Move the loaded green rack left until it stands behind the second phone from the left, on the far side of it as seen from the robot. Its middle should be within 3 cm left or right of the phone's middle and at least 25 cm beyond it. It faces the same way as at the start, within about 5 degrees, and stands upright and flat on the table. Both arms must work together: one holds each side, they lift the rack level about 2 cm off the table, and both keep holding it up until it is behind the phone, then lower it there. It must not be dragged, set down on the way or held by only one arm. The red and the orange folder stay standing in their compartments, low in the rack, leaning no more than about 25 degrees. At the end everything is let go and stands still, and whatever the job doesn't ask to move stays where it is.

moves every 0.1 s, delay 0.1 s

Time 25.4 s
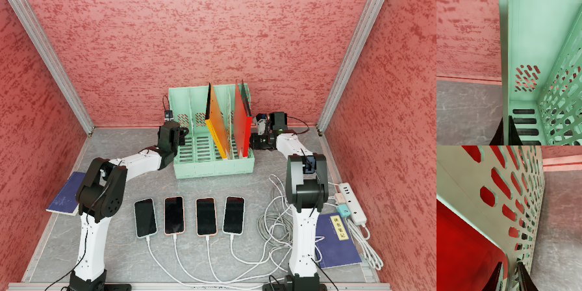C549 R530706429449570551586540531016 L448690438492537592600500509002

R495476506508500504500 L499479503506500496500
R495476506508500504500 L499480503506500497500
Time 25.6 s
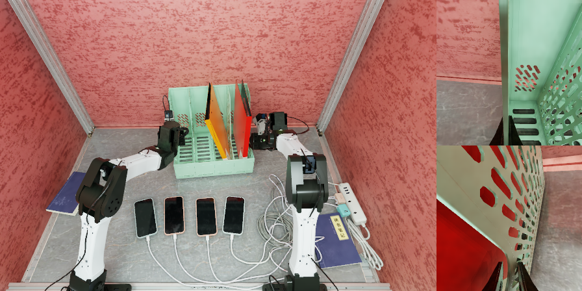C549 R530706429449570551586540531016 L448690438492537592600500509002

R495476506508500504500 L499479503506500497500
R495476506507500504500 L499480503506499497500
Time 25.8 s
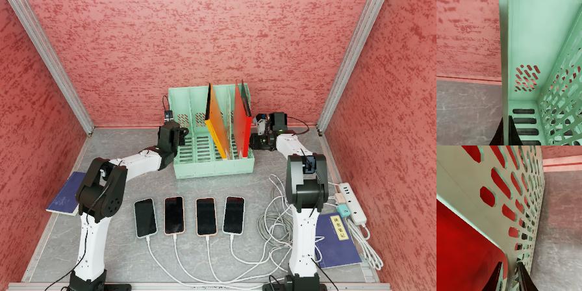C549 R530706430449569551586540531016 L448690438492537593600500509002

R496476506507500503500 L499481502505499496500
R496476506507500503500 L499481502505499496500
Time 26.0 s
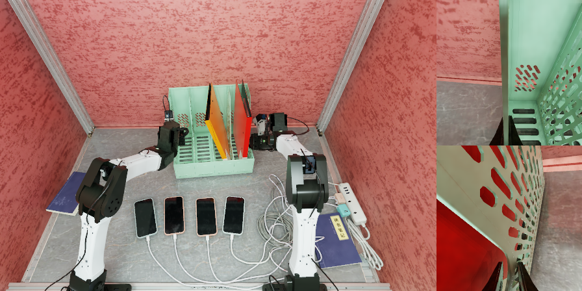C549 R530706429449569551586540531016 L448690438492537593600500509002

R496477506506500503500 L499482502505499496500
R496477506506499503500 L499483502505499496500
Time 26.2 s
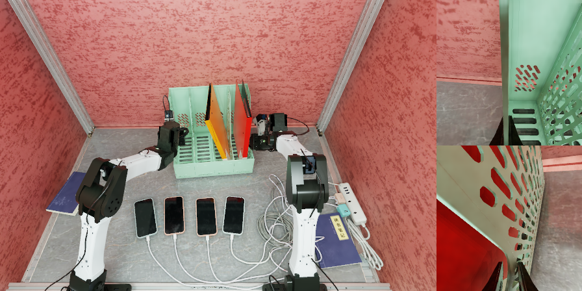C549 R529706429449569552586541530016 L448690438492536593600500508002

R496478506506499503500 L499484502505499496500
R497480506506499502500 L500486502504499496500
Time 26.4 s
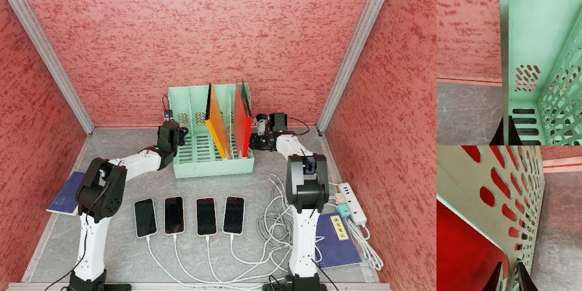C549 R529705429449569552586541531016 L448689438492536593600500508002

R497483506505499502500 L500489502504499496500
R497488505504499502500 L500494502503499497500
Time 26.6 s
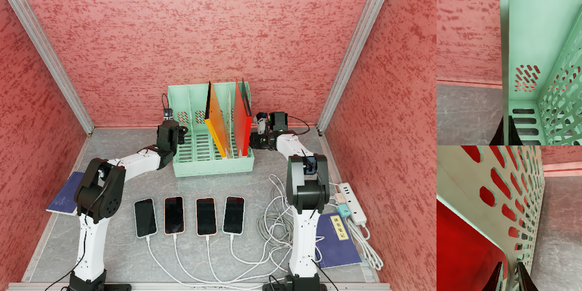C549 R529703430449568553586540531016 L448687438492534594600500508002

R497492505503499502500 L501497502502499497500
R497494504
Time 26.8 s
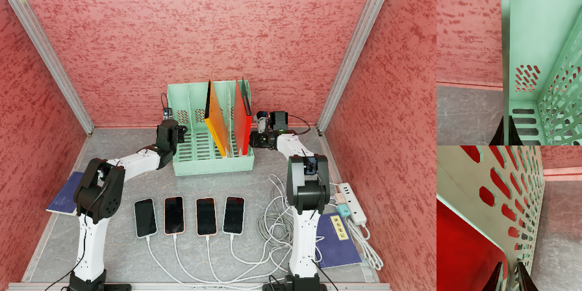C549 R529702430449567554586540532016 L448686438492533594600499508002

R498495503
R498496502
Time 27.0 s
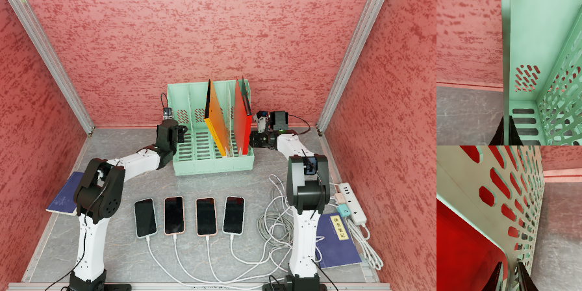C549 R529701430449566555586540532016 L448686438492533594600499509002

R498496502
R498497501
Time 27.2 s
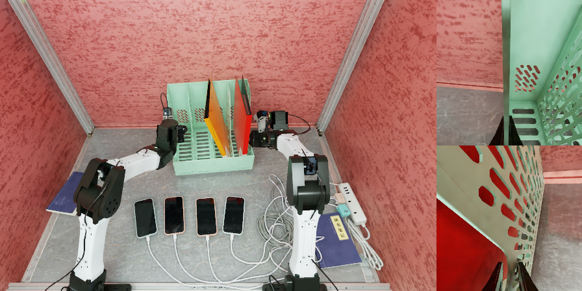C549 R529701431449566555586540532016 L448685438492532594600498509002

R498498500
R489499499 L493499500
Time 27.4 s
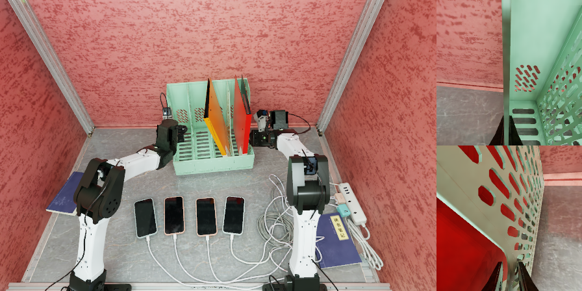C549 R529700431449565556586540532016 L448685438492532594600498509002

R481500498 L485496499
R467499497 L470494498
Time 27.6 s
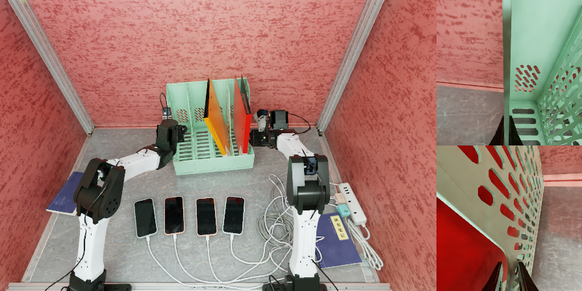C549 R529700431449565556586540532017 L447685439492532594600497510002

R455499496 L458491497
R461500497 L464490498
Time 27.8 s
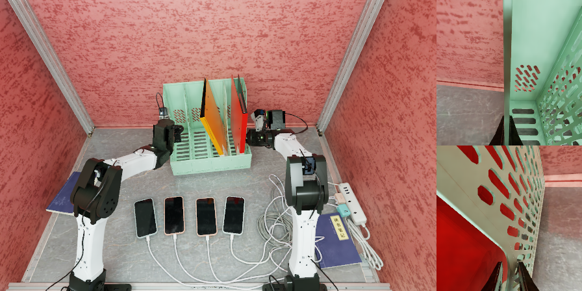C549 R524700431448565555585541533017 L443685438492533594599497510002

R462501497 L465491499
R463502498 L466493499
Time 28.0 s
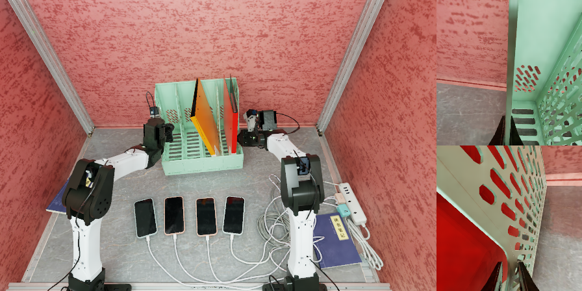C549 R517699431446564555584542534017 L436684438491534594599496511003

R470504498 L473496498
R465504499 L468496498
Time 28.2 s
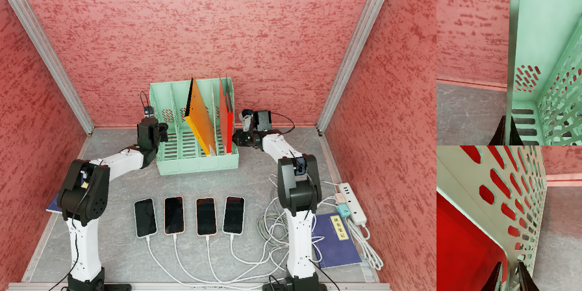C549 R512699430446564555584542534017 L430684438491534594599495511003

R462505500 L465495499502502502500
R467506500 L470495499501502502500
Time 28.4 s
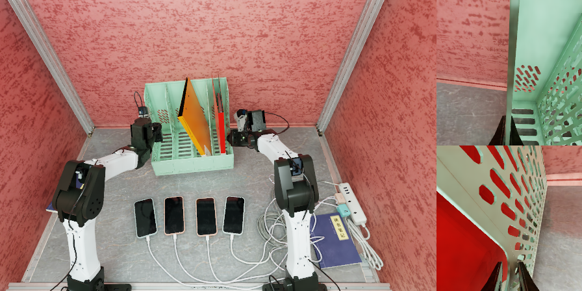C549 R507698430447564555584542533017 L426684437492534594599494511003

R469511500 L473498499501502503500
R473516500 L476504498500501503500
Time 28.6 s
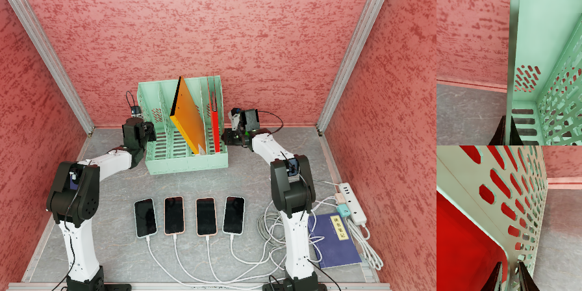C549 R502696429447563556584541534018 L420682438493533594599493510003

R480524501498501497500 L484514498499501503500
R486529501498501498500 L490519498499501504500
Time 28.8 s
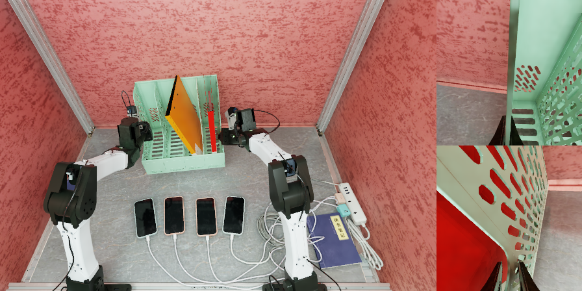C549 R498695429447563556585541534018 L416683437493532594599492510003

R492530502498501498500 L495519499499501504500
R495532502497501499500 L498520499499501505500
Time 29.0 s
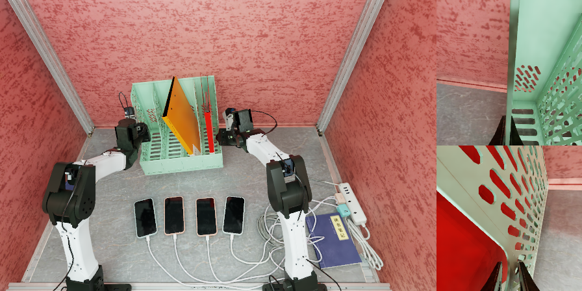C549 R497696429447563556585540535018 L415683437493532594599492510003

R496534501497501499500 L500521500498501506500
R497537501496501499500 L500524500497501507500
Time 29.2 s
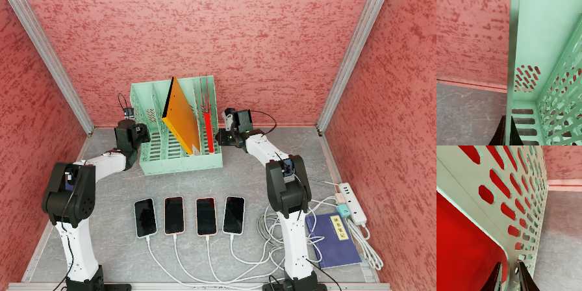C549 R496696430446562557584540536018 L415683437493531595599492510003

R497540499495502499500 L501527500496501507500
R498543498494502499500 L501530500495501508500
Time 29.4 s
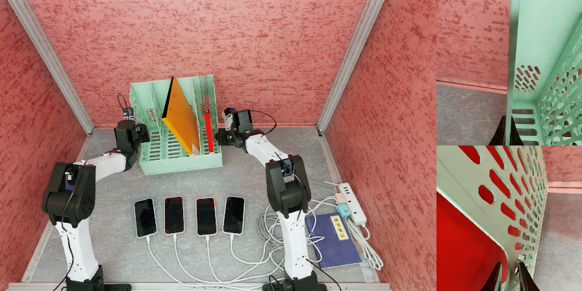C549 R496696430446562557584540536018 L414683437492530595599492511003

R498545497493502499500 L502533500494502508500
R499547497493502499500 L502536500494502508500
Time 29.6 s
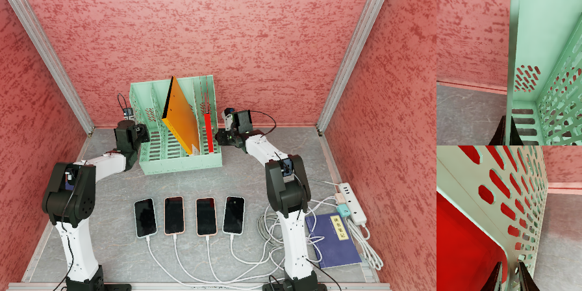C549 R496696430446561558584540536018 L414683437492530595599493511003

R499546496493502499500 L502535500494502508500
R499544496493502499500 L503533499494502508500
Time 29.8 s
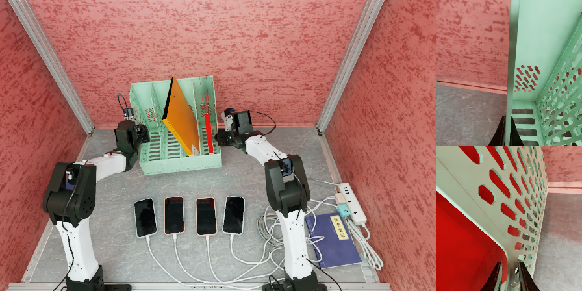C549 R496697431445561557584541537018 L414684437492530595599493511003

R500540496493502499500 L503530499494502508500
R500538496493502498500 L503528500494502508500
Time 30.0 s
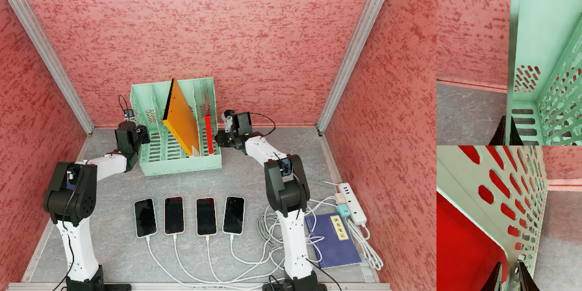C549 R496699431445561557584541536018 L414685437491530595599493511003

R500537496493502498500 L503528500494502507500
R500537496493502498500 L503528500494502507500
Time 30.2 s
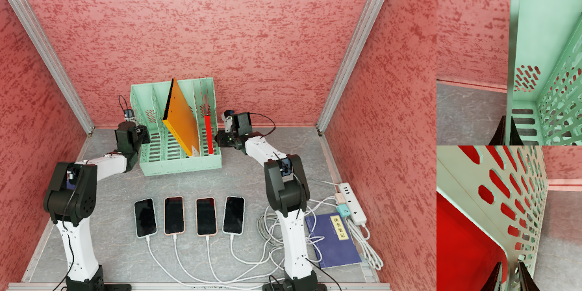C549 R496699431445561557584541536018 L414685437491530595599493511003

R500534495494502498500 L503526499494502507500
R501526495495502498500 L502518498496502506500
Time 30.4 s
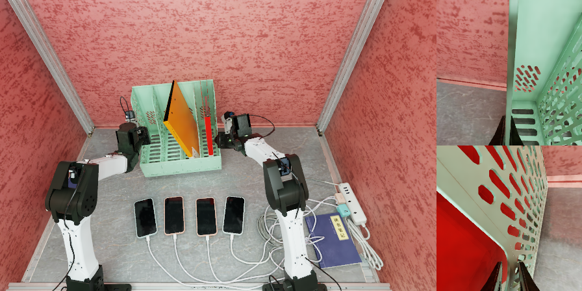C549 R495703431445562556584542535018 L414689437491532594599495511003

R501514497497501497500 L501507498498502505500
R502506499499501497500 L500503499499501503500
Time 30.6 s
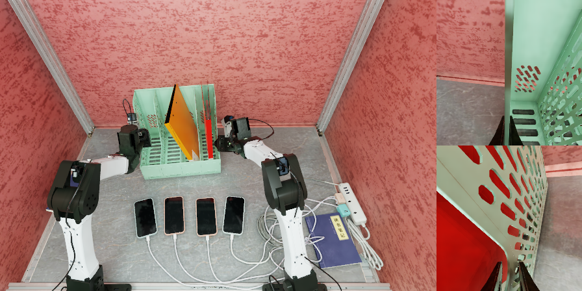C549 R495706430445563555583544533018 L414691437491533594599498510002

R502505499499501497500 L500503499
R502505499499501497500 L500503499
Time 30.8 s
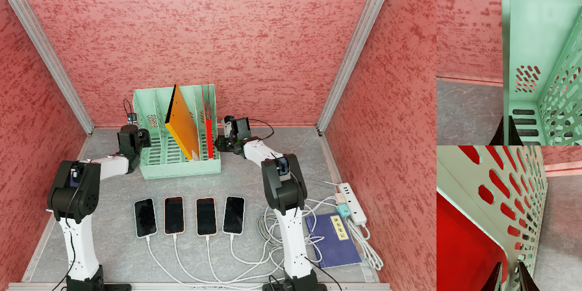C549 R495706430445563555583544533018 L414691437491533594599499510002

R502505499499501497500 L500503499
R502505499499501497500 L500503499
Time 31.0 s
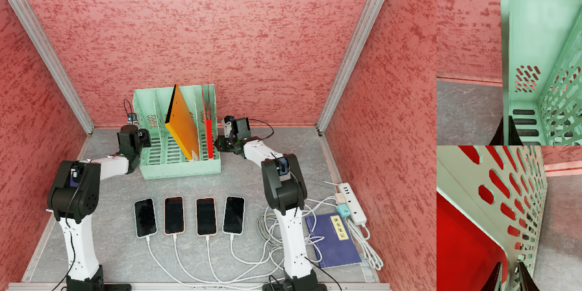C549 R495707430445563555583544533017 L414691437491533594599499510002

R503504499499500497500 L500503499
R503504499 L501503499
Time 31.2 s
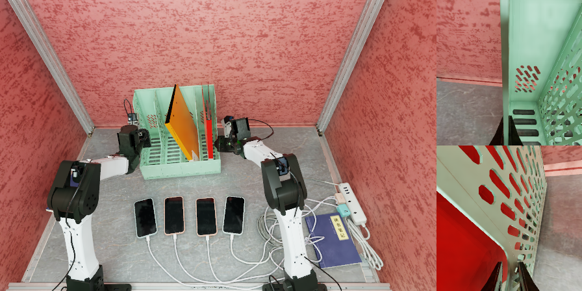C549 R495707430445563555584544533017 L414691437491533594600500510002

R502503499 L500503499
R502503499 L500503499
R502503499 L500503499
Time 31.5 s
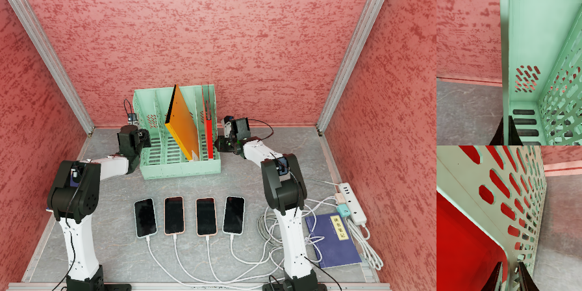C549 R495707430446563555584543533017 L414691437491533594600500510002

R502503499 L500503499
R502503499 L500503499
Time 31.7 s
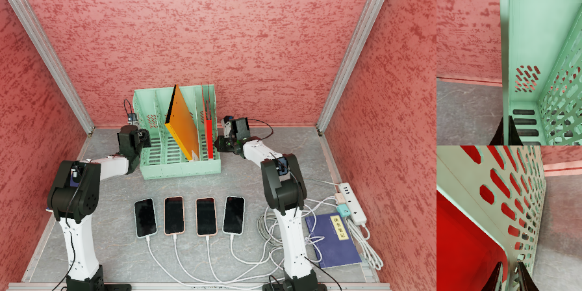C549 R495707430446564555584543533017 L414691437491533594600500510002

R502503499 L500503499
R502503499 L500502499
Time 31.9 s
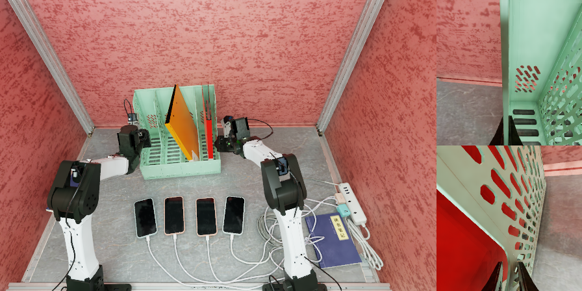C549 R495707430446564555584542533017 L414691437491533594600500510002

R502503499 L500502499
R502503499 L500502499
R502503499 L500503499
R502503499499500500514 L500502499499500500532
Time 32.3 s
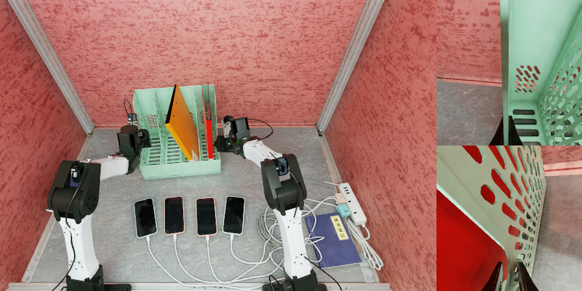C549 R495707430446564555584542533016 L414691437491533594600500510002

R501503499499500500510 L500503499499500500532
R503503500500501499506 L500504499498500501519
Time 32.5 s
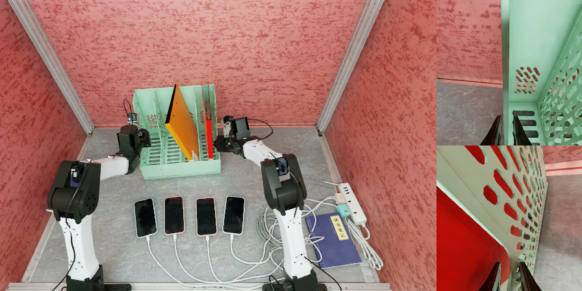C549 R494706430445563554583544534024 L414690438491531595599499510023

R506507500499502497500 L500507498496500501500
R506507500499502497500 L500507498496500501500
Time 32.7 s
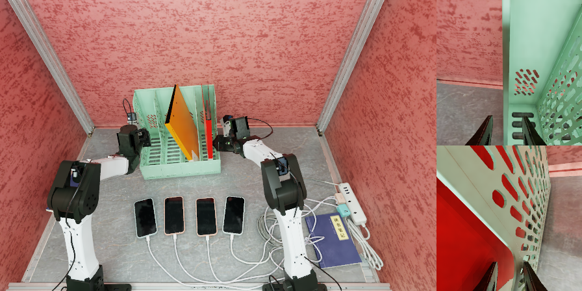C549 R494706430444563554583544534027 L414690438491531595599498510033

R506507500499502497500 L500507498496500501500
R510500493499502497500 L501501484497500501513
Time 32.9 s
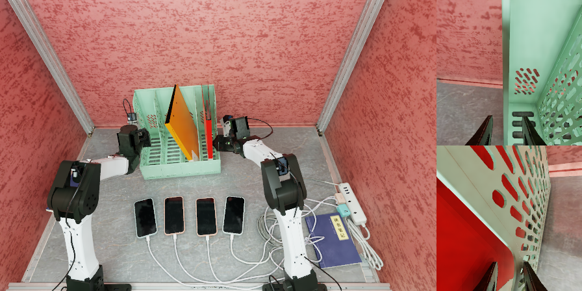C549 R494706430444563554583544534027 L414691437491532594599499510033

R515492486499502497500 L503494471498500501513
R520485479499502497515 L505487459499500501526
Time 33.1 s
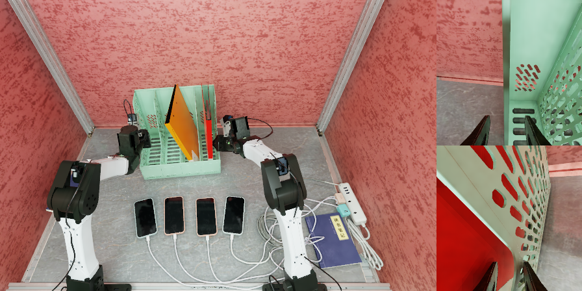C549 R494706429444563554583544534027 L414693435491534594600499510042

R523474477501502498515 L506475457502500500519
R523470478502501498508 L504470461504499500510
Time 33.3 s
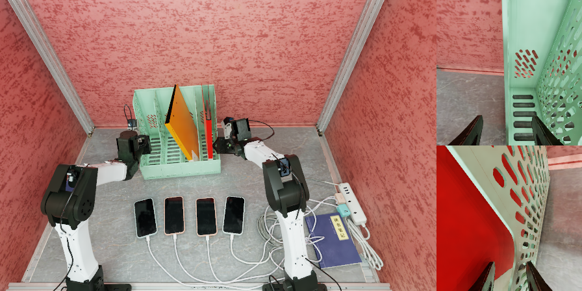C549 R496703425445564553583544534041 L416691426492536593600500508064

R521478484 L501478472503498500500
R520486484499501498524 L499485476502498500519
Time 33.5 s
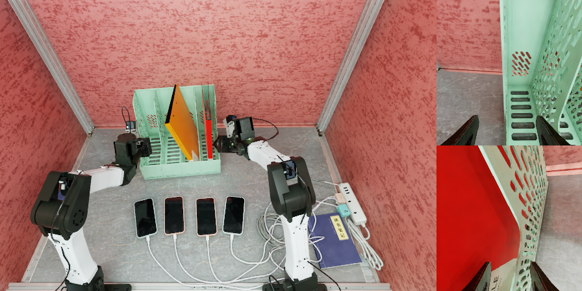C549 R498698423444562555583544535041 L416688422493535594600500508064

R519495482497501497524 L499491478501498500519
R519498480496500497513 L499493477500498500510
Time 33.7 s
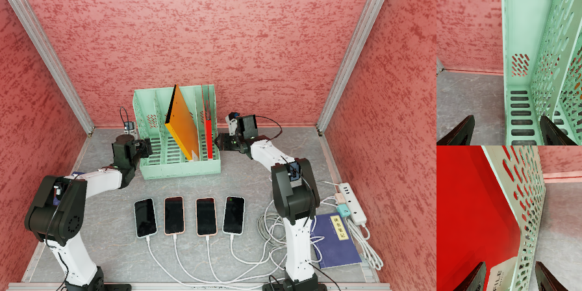C549 R500695422444561556583543535058 L416686419492534594600500508078

R518495482497500497500 L500490481
R516494485497500498500 L500489484
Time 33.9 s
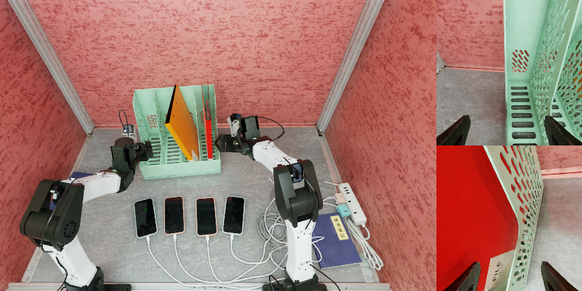C549 R502694420445562555583543535064 L417685415492534594600500508083

R514496486497501498500 L499492486
R513498487497501498500 L498495487
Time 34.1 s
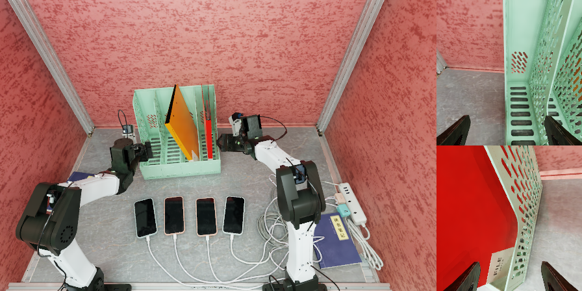C549 R503692419445562556583543535064 L417683413492533594600499508083

R513500486497500498500 L498496488
R513500487497500498500 L499496488
